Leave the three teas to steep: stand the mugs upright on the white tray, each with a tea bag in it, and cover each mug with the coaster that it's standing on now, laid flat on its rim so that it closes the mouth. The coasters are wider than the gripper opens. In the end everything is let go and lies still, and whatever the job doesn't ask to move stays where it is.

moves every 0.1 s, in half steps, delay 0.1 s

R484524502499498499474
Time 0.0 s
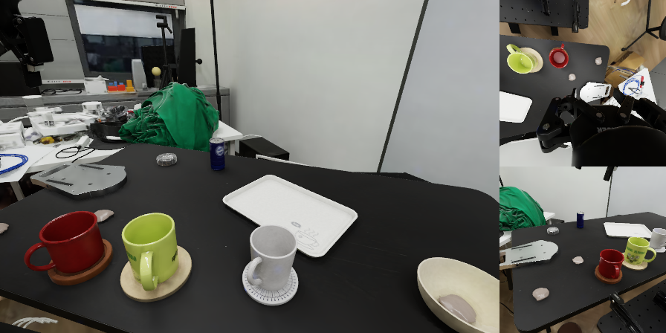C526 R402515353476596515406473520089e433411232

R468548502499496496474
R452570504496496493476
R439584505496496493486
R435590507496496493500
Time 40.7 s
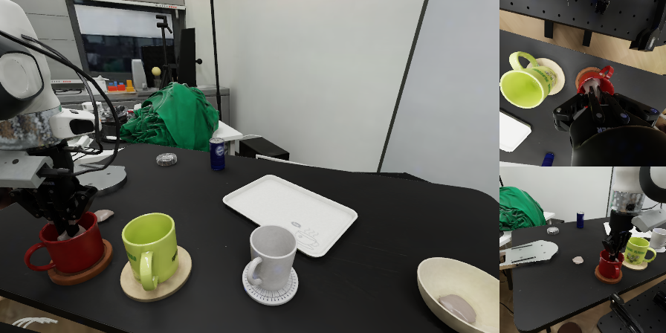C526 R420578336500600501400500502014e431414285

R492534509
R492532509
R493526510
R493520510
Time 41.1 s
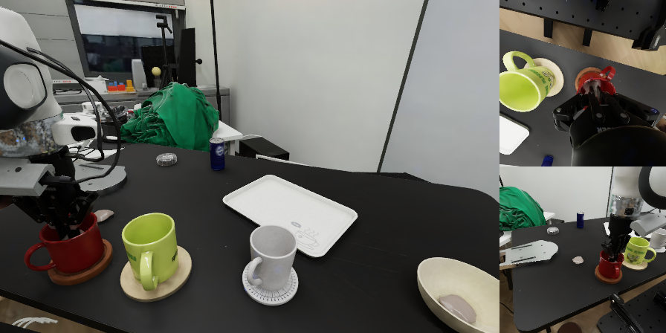C526 R420580336500600501400500502014e430416288

R493516510
R493514507
R493514507
R494512506
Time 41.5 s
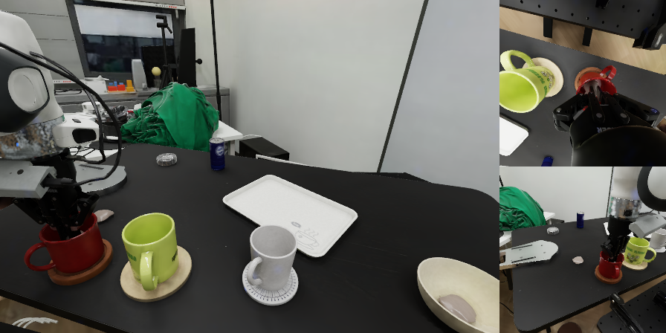C526 R420581336500600501400500502013e430416290

R496510504
R497506503
hold
hold
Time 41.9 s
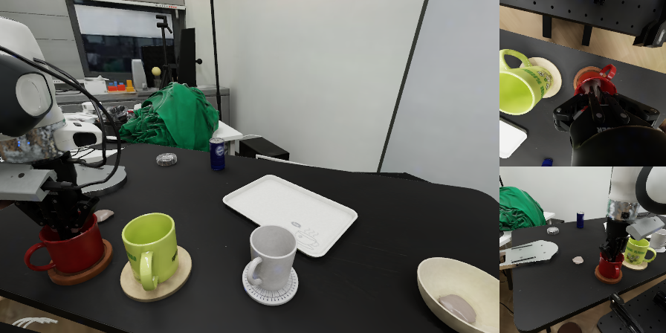C526 R419583337500600500400500503013e429418292

hold
R501496499
R501496499
R501496499
R501496499
R501496499
R501496499
R501496499
R501496499
R501496499
R501496499
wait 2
R501498496
R501500496
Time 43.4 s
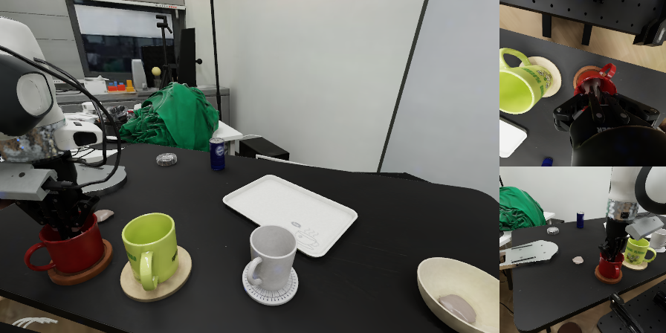C526 R419583337500600501400500503013e429418292

hold
hold
R500500500499498499514
R500500500499498499513
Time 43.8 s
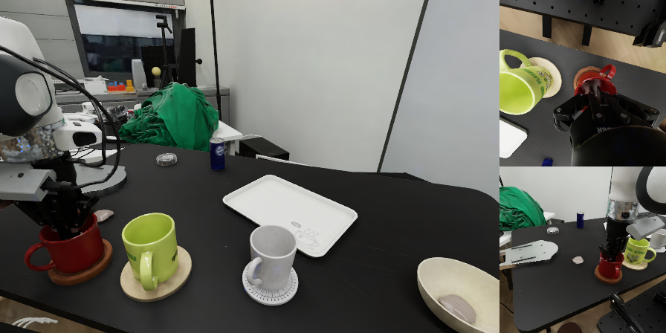C526 R419582337500600500400500503013e429417292

R500500500499498499513
R500500500499498499505
hold
hold
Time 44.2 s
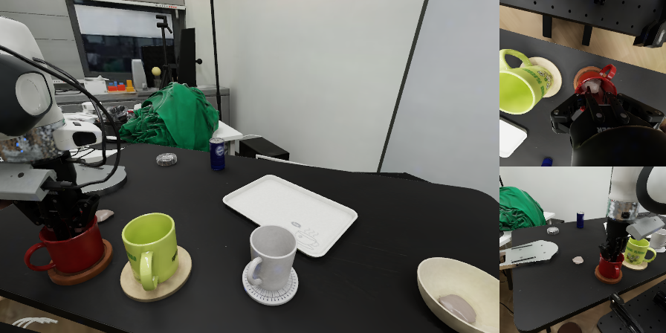C526 R419582337500600500400500503026e429417291

hold
hold
hold
hold
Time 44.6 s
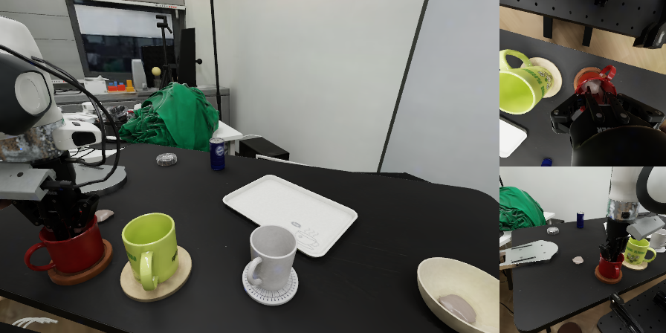C526 R419582336500600500400500502026e429417291

hold
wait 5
R500476500
R500448500
R492422500501500501508
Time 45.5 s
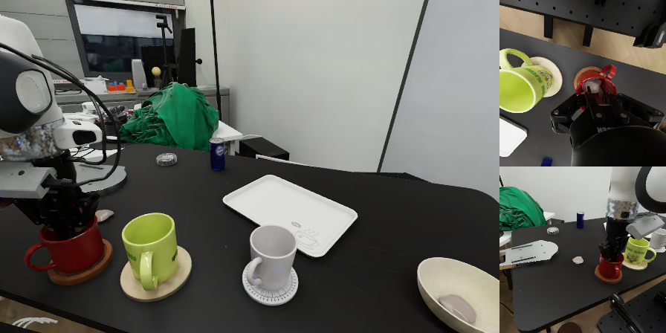C526 R419582337501600499400501502026e429417289

R483402500501502501508
R462422497501502501506
R447450491
R456478485
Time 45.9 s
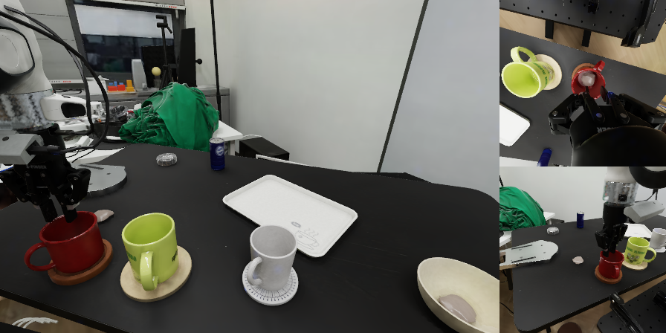C526 R415571339501600499400501501035e430412278

R469514484
R480536486499506501500
R486546489501506501500
R486542495501506501500
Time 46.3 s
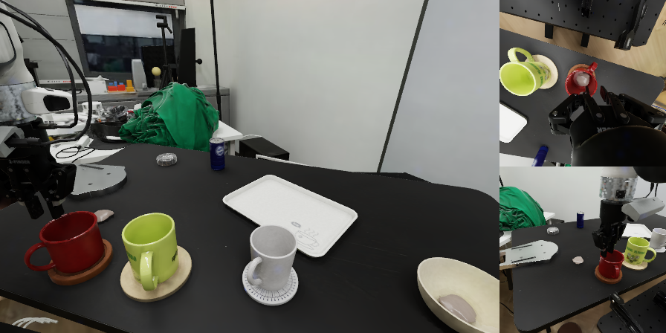C526 R411570338501600499400501499034e429411276

R489542497501506504500
R489538500501506504500
R490534504503506503500
R489534506503506503500
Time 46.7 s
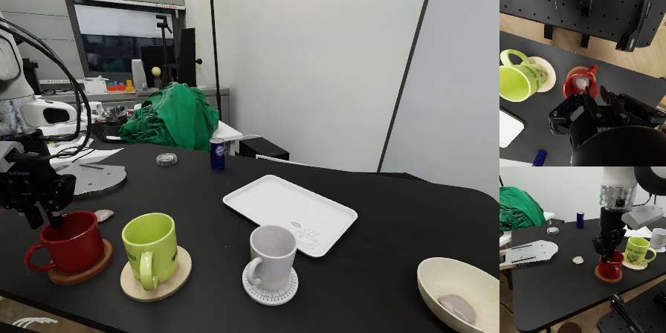C526 R411574336502600499400502500034e429413281

R489534506503506503500
R487534507501506504500
R489532506501506504500
R489526506501504504500
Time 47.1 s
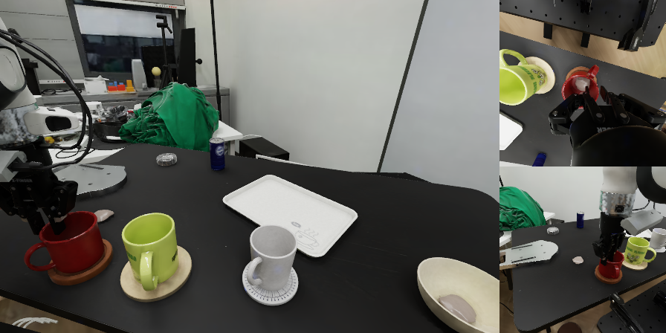C526 R411577336502600499400502500034e428414285

R489520506
R489516506
R490512507503504503500
R489512506503506503500
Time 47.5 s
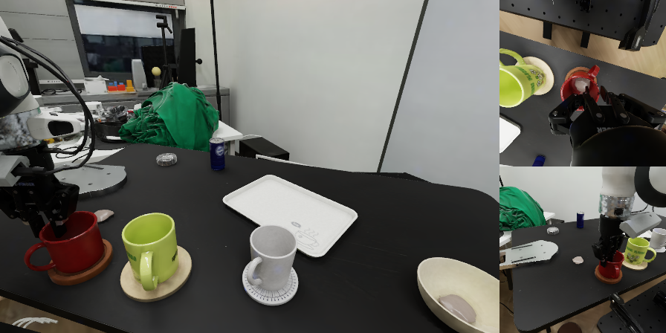C526 R411579336501600499400501500034e428415287

R492510503
R493508502
R496506501
hold
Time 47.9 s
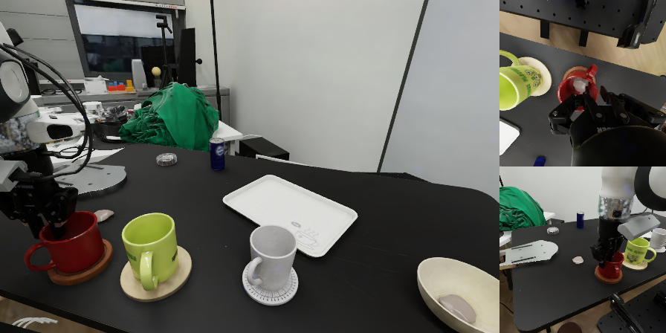C526 R410580337500600500400500502034e427416289

hold
hold
hold
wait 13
R501496499500498500466
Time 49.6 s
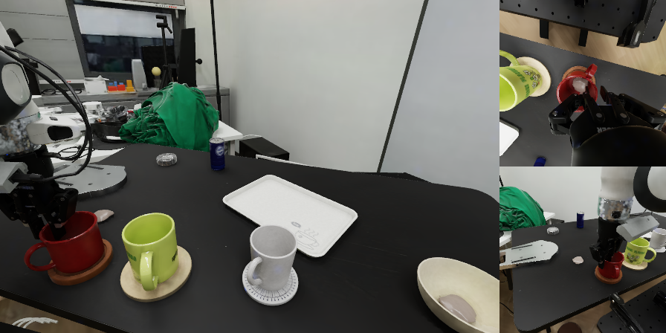C526 R409581337500600500400500503034e427417290

R501498499500498500466
R501498499500498500469
R501498499500500500479
R503498497500500500489
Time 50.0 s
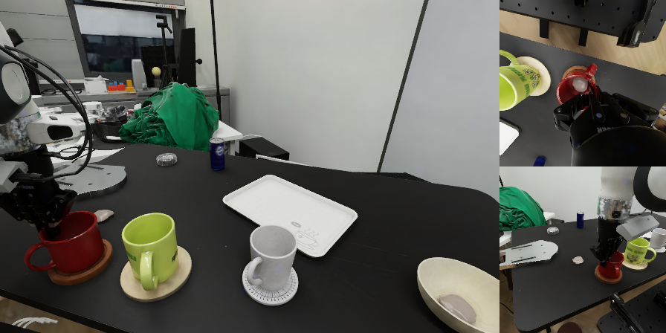C526 R409580337500600500400500502007e427417289

R503500497500500500494
R503500497500500500494
R503500497500500500494
hold
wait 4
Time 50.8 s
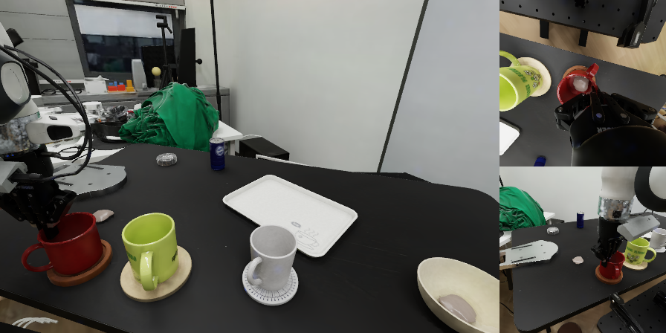C526 R410580337500600500400500503006e427416288

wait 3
R499472501
R499446501
R504402504500504500494
R513364507499506499494
R538346515501508499494
R558342523501510499494
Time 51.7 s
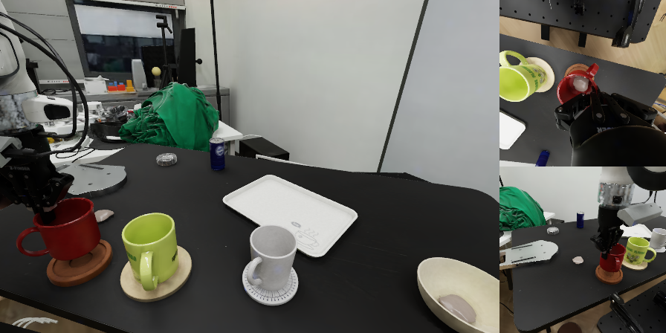C526 R410570339500600499400500505006e429412277

R574376527503510500494
R584412531500510500494
R586442535499510501494
R560468527499506501494
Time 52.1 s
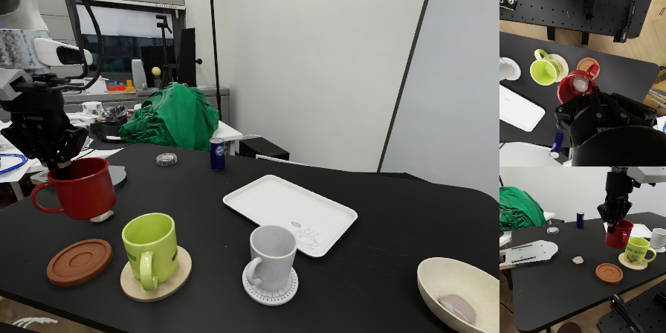C526 R421552343501600501400501510006e431408257

R560482536499506501494
R565492543
R579496551497504500494
R565500545
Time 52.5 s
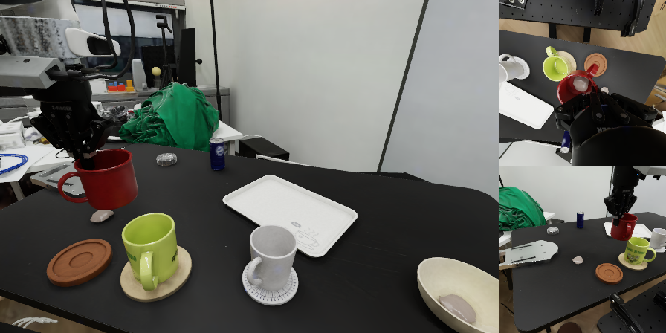C526 R432549346500600502401500513006e433408256

R569508550494504500494
R570514554494504500494
R582516559494504500494
R566516552494502500494
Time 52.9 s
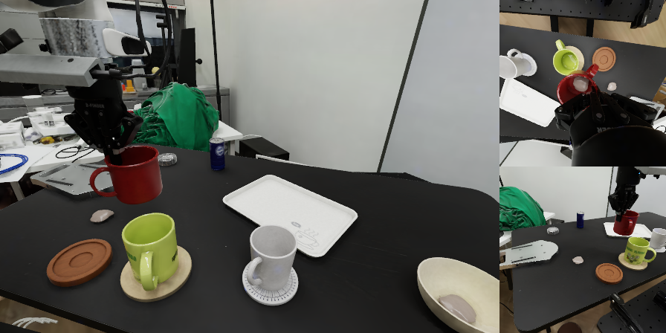C526 R441549350500600502401500516006e434408259

R570518554494502500494
R573520557494502500494
R583520561494504500494
R569518552
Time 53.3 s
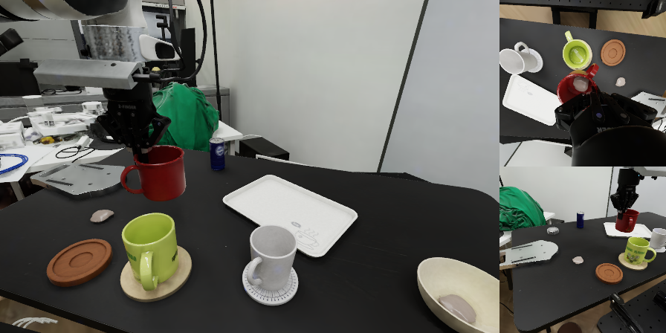C526 R451551356500600502402500518006e437409266

R572520552
R575522555496502501494
R585522559497504500494
R569520550
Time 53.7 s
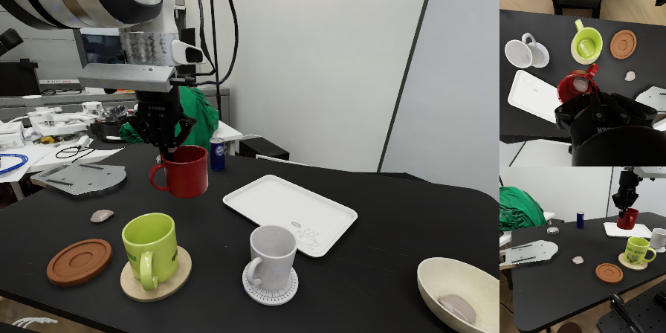C526 R461552361501600502402500520006e439411273

R572522552
R572524555496504501494
R582524562496504501494
R566522552494504503494
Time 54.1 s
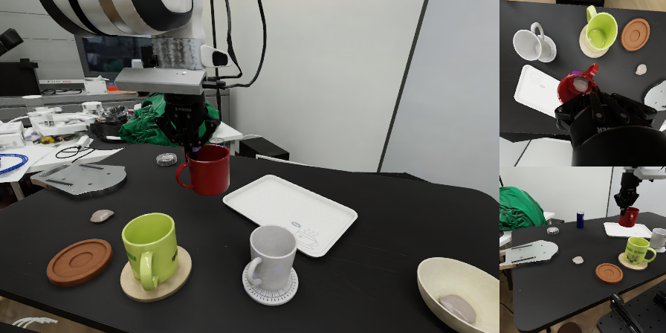C526 R473553367502600502403501522006e443413280

R569524552494504503494
R572526555496504504494
R580528561496504504494
R563526552497504506494
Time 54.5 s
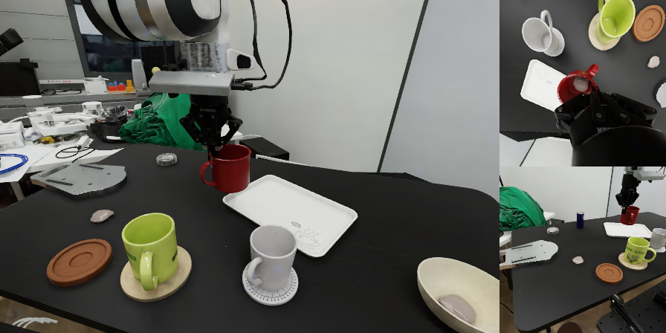C526 R483555371502600501403502524006e446415286

R568528554497504506494
R569530555497504506494
R578530561497506506494
R562528551497504506494
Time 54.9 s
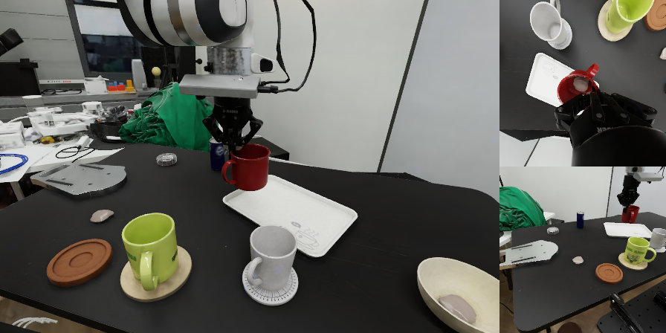C526 R493556376502600501404502526006e450419292

R565530554497504506494
R568534557497504506494
R576536562497504506494
R562534554497504506494
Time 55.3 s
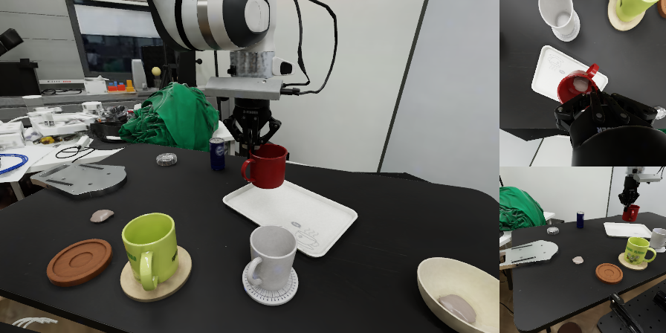C526 R503557382503600501404502528006e454423297

R565544554497504506494
R565550554497504506494
R573556559497504506494
R558552550499504507494
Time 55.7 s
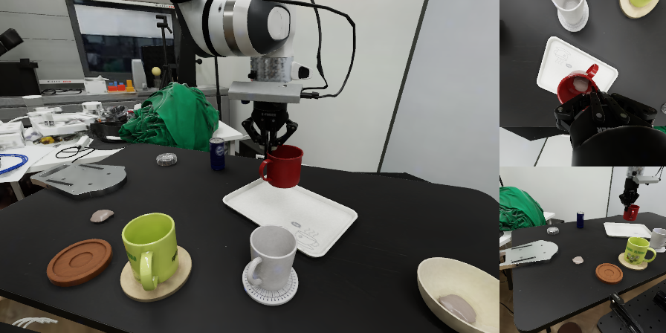C526 R514560387503600501405503530006e458429303

R555566550499506507494
R548574546499506507494
R543578544499506507494
R533572540499504507494
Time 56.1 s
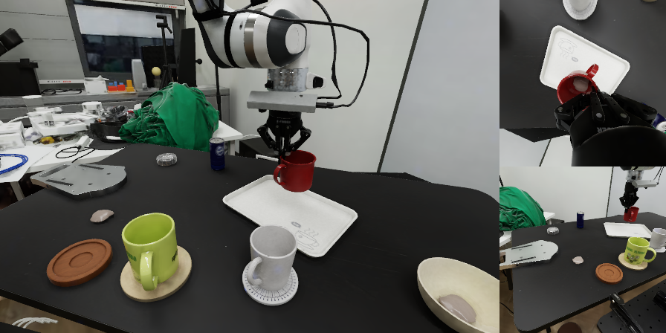C526 R522565391503600500406503533006e463436308

R523570533499504507494
R512564528499504507494
R503560523499504507494
R500554520499504507494
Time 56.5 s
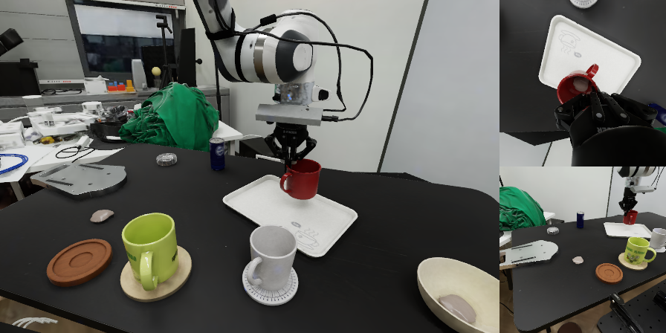C526 R527573394503600500406503534006e466442312

R499548518502504507494
R498546517502504507494
R497544514502504507494
R496546516503504506494
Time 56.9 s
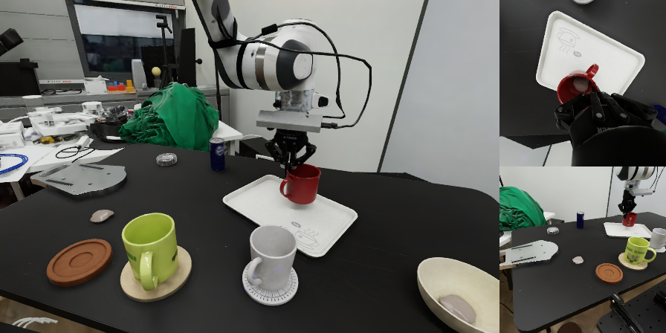C526 R527576394502600499406503535006e467445314

R496546516503502506494
R498542517503502506494
R496536518503502506494
R496532518503502506494
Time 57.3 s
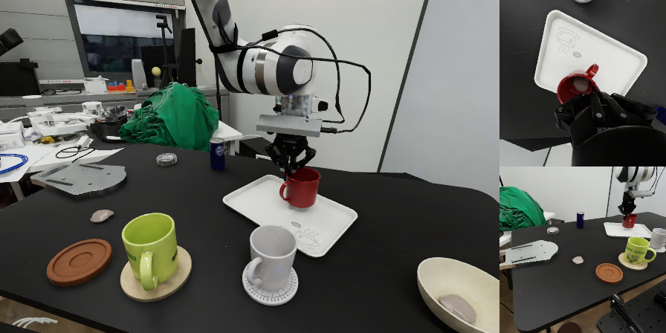C526 R527578393502600498406503535006e468446315

R496528518503502506494
R496528518503502506494
R496528516503502506494
R495528514
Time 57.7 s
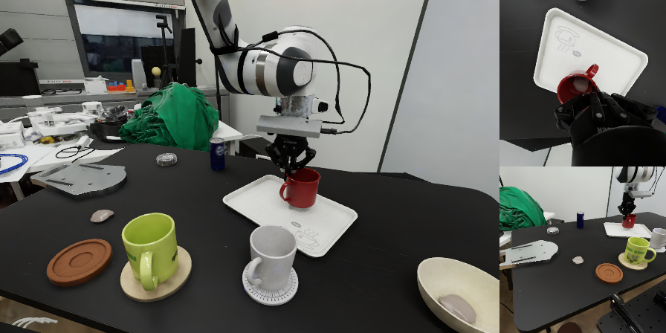C526 R527579394502600499407502536006e468447315

R496520510
R499510507
R500500506
hold
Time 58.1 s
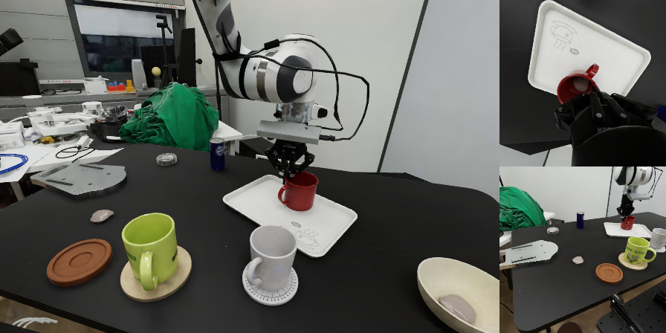C526 R527582396500600500407500536006e469450316

hold
hold
R497500497
R497500497
hold
R497500497
R497500497
R497500497
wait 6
R497500497500500500524
R497500497500500500524
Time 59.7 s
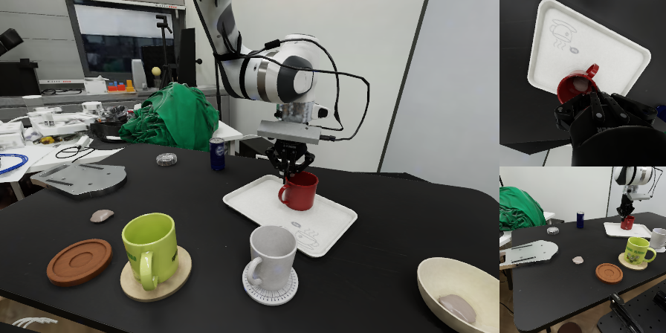C526 R527582396500600500407500536007e469450316

R497500497500500500523
R500498497500500500514
R503498497
R503496497
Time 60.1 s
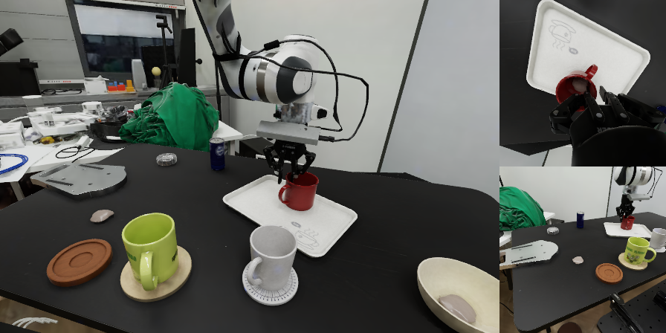C526 R526582396500600500407500536030e469450316

R503496497
R503496497
R503496497
R503496497
R503498497
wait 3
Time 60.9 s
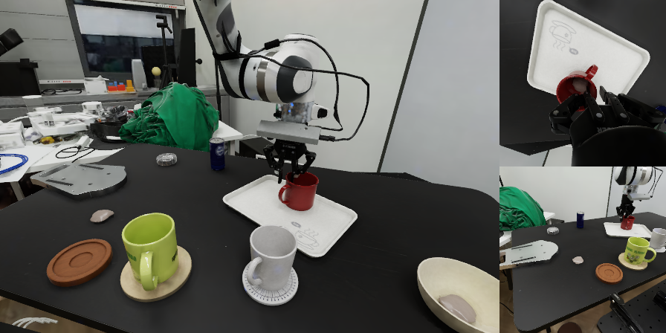C526 R526582396500600500407500536031e469449316

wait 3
R500474503
R499448501
R514420483499506499532
R525402460497510500532
R538420434496512501529
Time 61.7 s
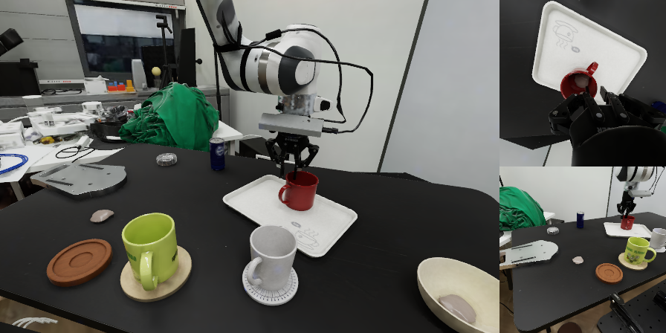C526 R529574396501600502407500537043e469445313

R545446418496512501520
R546472411496510504510
R530492434496506504500
R531498439497506503500
